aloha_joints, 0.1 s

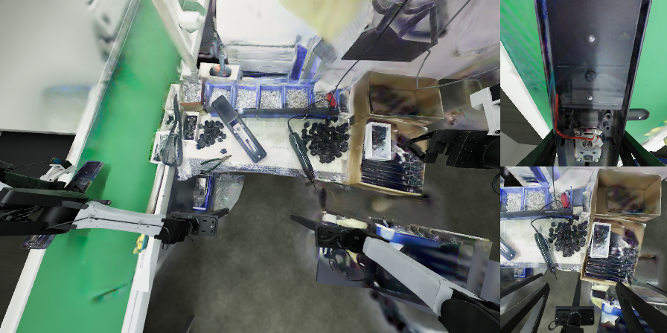R joints -12 77 98 -83 -6 -11, 280 -352 321, 49 1 -87, 1 -100 0, 95. L joints 76 144 141 -87 -11 75, 83 788 92, -19 6 -98, 2 -100 -6, 74. Camera 122 55 642, 23 5 -97, 8 -100 -3
[1.333, 2.519, 2.468, -1.510, -0.195, 1.305, 0.79, -0.213, 1.342, 1.719, -1.450, -0.105, -0.201, 1.00]

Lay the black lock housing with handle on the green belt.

[1.342, 2.580, 2.440, -1.515, -0.101, 1.327, 0.35, -0.213, 1.342, 1.719, -1.450, -0.105, -0.201, 1.00]
